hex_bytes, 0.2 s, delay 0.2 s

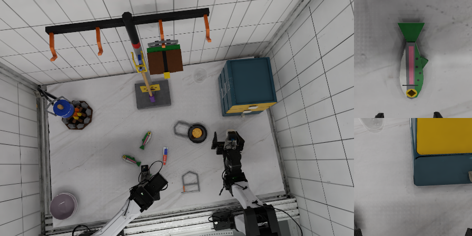R 230 1091 134, -1 46 89, 100 -1 2, 94. L -121 1102 -122, -1 100 -2, 99 1 13, 42. Camera 1164, 0 98 19, 100 0 0

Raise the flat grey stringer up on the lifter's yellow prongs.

8008008008008008000008167FD86F81480B8168B7
